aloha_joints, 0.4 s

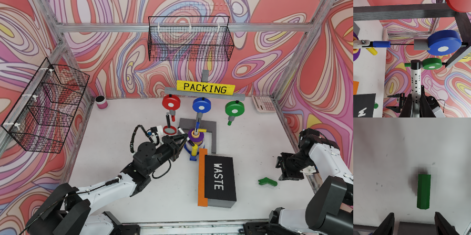R joints -25 78 52 -64 -8 69, 205 -374 95, 7 13 -99, -99 8 -6, 50. L joints -40 74 29 45 10 -90, 292 25 247, 65 -76 -2, 1 -1 100, 9. Camera -114 67 872, 63 -1 -78, -2 -100 0
[-0.699, 1.297, 0.501, 0.780, 0.170, -1.569, 0.09, -0.443, 1.358, 0.913, -1.108, -0.148, 1.209, 0.52]

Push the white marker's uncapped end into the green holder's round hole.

[-0.699, 1.297, 0.501, 0.780, 0.170, -1.569, 0.00, -0.441, 1.374, 0.889, -1.150, -0.161, 1.221, 0.53]
